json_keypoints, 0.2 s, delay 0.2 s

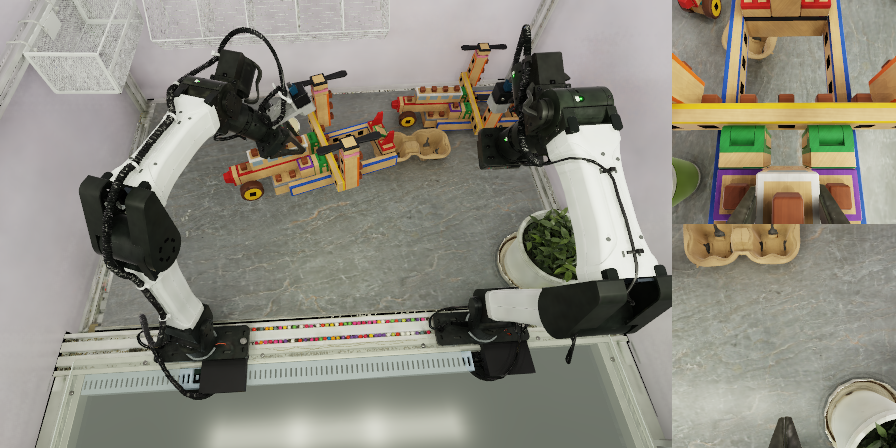R 265 -303 272, 41 0 -91, 0 -100 0, 0. L 363 72 230, 15 -67 -73, -96 -27 5, 31. Camera -163 7 844, 47 -1 -88, -6 -100 -2
{"right": {"points": [215.9, -303.3, 381.2, 264.8, -292.9, 271.7, 264.9, -312.9, 271.6]}, "left": {"points": [344.9, 151.9, 318.0, 338.2, 65.0, 231.6, 387.4, 78.9, 229.1]}}

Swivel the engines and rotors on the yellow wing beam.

{"right": {"points": [215.6, -303.3, 381.3, 264.6, -292.9, 271.8, 264.6, -312.9, 271.7]}, "left": {"points": [337.0, 175.5, 318.0, 375.4, 104.3, 228.8, 391.5, 116.2, 228.5]}}
